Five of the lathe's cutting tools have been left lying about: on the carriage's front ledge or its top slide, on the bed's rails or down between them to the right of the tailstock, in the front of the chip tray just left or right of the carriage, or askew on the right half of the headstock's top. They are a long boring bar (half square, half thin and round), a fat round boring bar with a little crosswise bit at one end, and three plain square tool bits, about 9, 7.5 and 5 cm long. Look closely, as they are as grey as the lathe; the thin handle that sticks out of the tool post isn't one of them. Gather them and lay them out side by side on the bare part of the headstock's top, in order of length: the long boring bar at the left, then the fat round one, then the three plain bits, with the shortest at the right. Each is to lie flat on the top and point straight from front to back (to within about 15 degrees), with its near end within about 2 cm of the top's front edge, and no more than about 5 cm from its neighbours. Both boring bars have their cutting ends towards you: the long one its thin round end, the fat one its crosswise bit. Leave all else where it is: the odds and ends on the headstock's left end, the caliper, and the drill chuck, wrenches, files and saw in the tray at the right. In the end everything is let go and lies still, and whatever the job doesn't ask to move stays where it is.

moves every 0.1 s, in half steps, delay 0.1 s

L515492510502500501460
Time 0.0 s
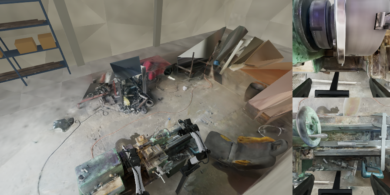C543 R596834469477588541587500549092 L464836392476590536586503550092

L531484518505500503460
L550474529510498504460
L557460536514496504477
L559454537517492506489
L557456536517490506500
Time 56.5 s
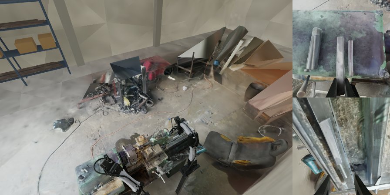C543 R600875493509599509471494596038 L417820374466582546584504554011

R499508502496480491500 L468508517507510500490
R498508499495478490500 L475508517507510500490
R498508499495478490500 L476512516505508496490
R500508500496482491500 L478516517506508494490
R500506500496482491500 L478520517504508493490
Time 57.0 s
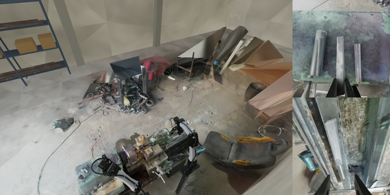C543 R599876493511599509461496592038 L414821374466582546584504554011

R501506498496484491500 L483520515504508493490
R501506498495484492500 L486524515504510493490
R501506498495484492500 L486526515504508490490
R501506498495488492500 L486520515505508492490
R501508498496490495500 L486514515506508494490
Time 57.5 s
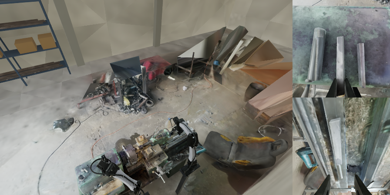C543 R599876493513599510455497589038 L413824374468584545585503553011

R501508498496494495500 L489512514506508494490
R501508498496494495500 L489512514506508494490
R501508498496496495500 L489512514506508494490
R501506498 L489512514506508494490
L491510514505506496490
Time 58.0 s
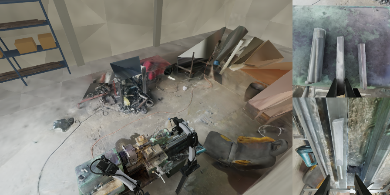C543 R599877493514599508452500588038 L413825375470584546585502552011

L495504511506504499490
L498498506
hold
hold
hold
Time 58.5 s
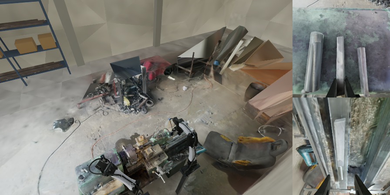C543 R599877493515599508452500588038 L412825376472583548586500550011

hold
hold
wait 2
R497506493500500504500 L500500500500500500516
R496514488498502506500 L500500500500500500516
R496520483498502506500 L501500498500500500513
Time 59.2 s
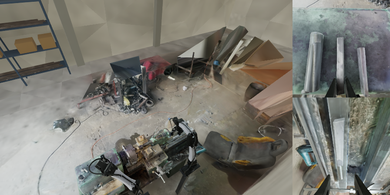C543 R599877493515599508452500588038 L412825376472583549586500550025

R497524479496502507500
R496520481497502508500 L504482493501500503500
R494514484500502507500 L507466488506498506500
R495510485500502507500 L512442481512498510500
R494506487501502506500 L517434477518500513500
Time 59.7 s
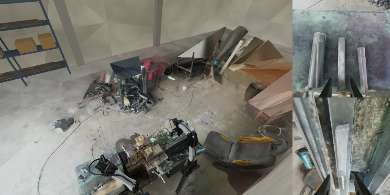C543 R599882491514599506452502588038 L412823374470581550586500552025

R494502487501502506500 L521438482516502512500
R494502487501502506500 L527446484516504512500
R496504488501504506500 L528452485516504512500
R496502488501504506500 L525464487512504510500
R496502488 L522474488512504507500
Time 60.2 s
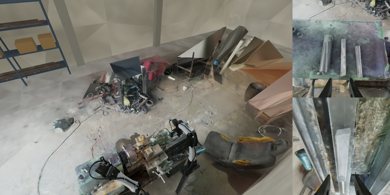C543 R599884491514599506452502588038 L414813370464573557585501553025

R496504488 L518486490510504504500
R496506488 L514490490508504503500
R496508488502502504500 L515490491507504504500
R496506488 L515488491508504505500
R498506489 L518488490508504505500
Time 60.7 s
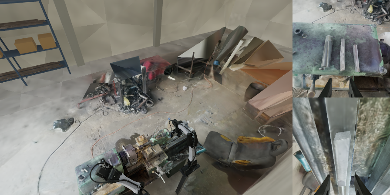C543 R598886491514599506451502587038 L416811367462570561585500552025

R498504492503504502500 L518488490508504505500
R499506494 L517490492508504505500
R500504493 L515492495505504503500
R501502491 L513494499
R501502491 L511496502
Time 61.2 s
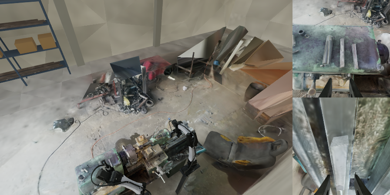C543 R598887491514599507452500587038 L417810366461566564585500552025

R501502491 L509498501
R503502492 L509498501
R504502490 L507498500
R504500490 L507498500
R503500492 L507498500
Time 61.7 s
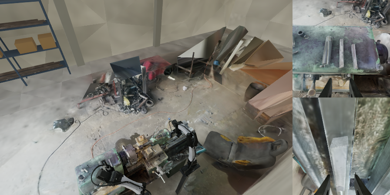C543 R598887491513599508452499588038 L417810366461566565586500551025

R502500494 L506498499
hold
hold
hold
hold
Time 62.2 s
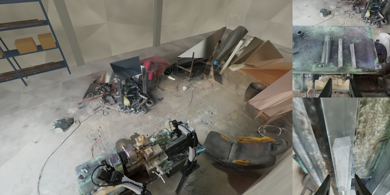C543 R598887491513599508453499588038 L418809366462566565586500551025

R500500500500500500463 L500500500500500500521
R500500500500500500463 L499500502500500500521
R501500498498500499488 L500500500500500500510
R500500500498500499490
R500500500498500499490
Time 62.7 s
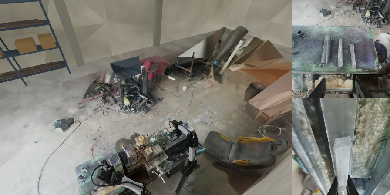C543 R598887491513599509453499588012 L418809366462566565586500551046

R500500500498500499490
R506484502501504503490
R511468505502510508490
R523460512506518513490
R533452526510526518490
R540450530514528519490 L512496510501502503500
R535448531516526520490 L522494521500504504500
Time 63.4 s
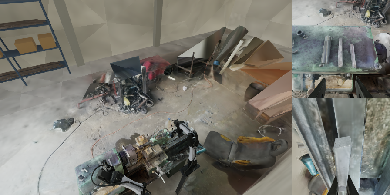C543 R603886489509600501463502593012 L418809366462566565586500551046

R528448523514524519490 L534492529498506506500
R529448518513524517490 L540492535498508506500
R526448507511526516490 L541494536497506505500
R528446501509526515490 L539496536496504507500
R523442498511526516490 L539498536496504507500
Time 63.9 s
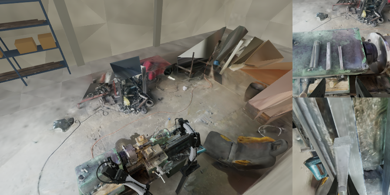C543 R609881489500600500477500597012 L428806373464563568590506543046

R515438495513526520490 L539500532497502505500
R510430488514528523490 L537500531498502506500
R508428479511532524490 L537500531498502506500
R500422467509536527490 L540500530498502506500
R492420460508542529490 L538502529498502506500
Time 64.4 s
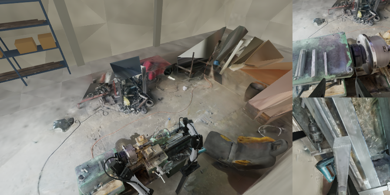C543 R612873483490599501496499600012 L439805380466561571593512535046

R479418454508544529490 L537502528498500506500
R468420449505544529490 L535502527498500506500
R470442465504532524490 L520504517
R464448468502532523490 L520504517498498506500
R456450465501532522490 L527504524500500507500
